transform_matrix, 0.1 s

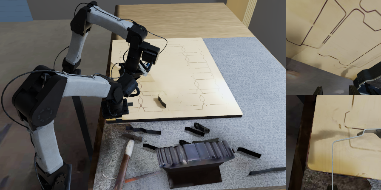R 218 -32 65, -5 43 -90, 100 6 -2, 2. L 282 111 107, -28 -14 -95, 51 -86 -2, 32. Camera 239 -693 759, 11 74 -67, 99 -15 0
right matrix: -0.045 0.998 -0.049 0.218 0.899 0.061 0.433 -0.032 0.435 -0.025 -0.900 0.065; gripper: 0.002
left matrix: 0.811 0.512 -0.283 0.282 0.492 -0.859 -0.142 0.111 -0.316 -0.024 -0.948 0.107; gripper: 0.032

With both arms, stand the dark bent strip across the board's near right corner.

right matrix: -0.278 0.949 -0.151 0.229 0.843 0.316 0.436 -0.016 0.461 -0.006 -0.887 0.066; gripper: 0.000
left matrix: 0.800 0.531 -0.280 0.280 0.510 -0.847 -0.149 0.108 -0.317 -0.023 -0.948 0.112
